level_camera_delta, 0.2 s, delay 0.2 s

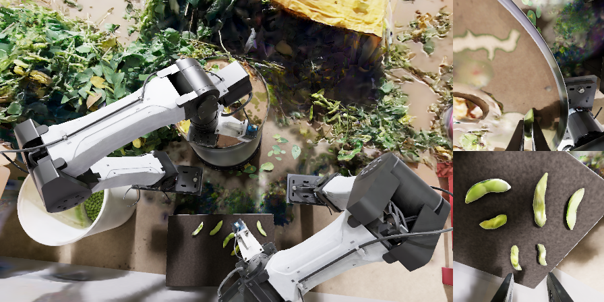R 44 707 -129, -1 100 -1, 87 2 49, 35. L -75 596 187, -2 100 0, -22 -1 -98, 10. Camera 927, -5 97 23, 100 6 0

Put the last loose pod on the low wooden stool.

R522462554501499499501 L501487501500500500498
